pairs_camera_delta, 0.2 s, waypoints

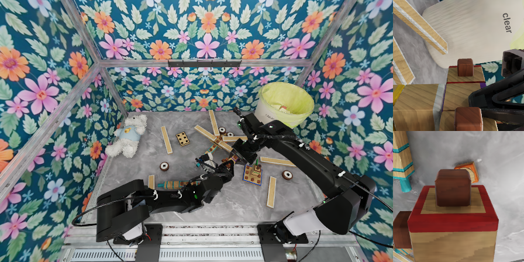R 167 127 664, -37 54 75, 70 70 -16, 31. L 143 150 662, 60 -50 62, 39 -50 -77, 45. Camera 799, 0 -62 -78

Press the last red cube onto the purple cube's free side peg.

R: position x=-1 y=-2 z=+1 rotation rx=+1.4 ry=-0.1 rz=+0.2 grip=-11 | L: position x=-5 y=+4 z=-5 rotation rx=+0.4 ry=+0.2 rz=-0.4 grip=+1
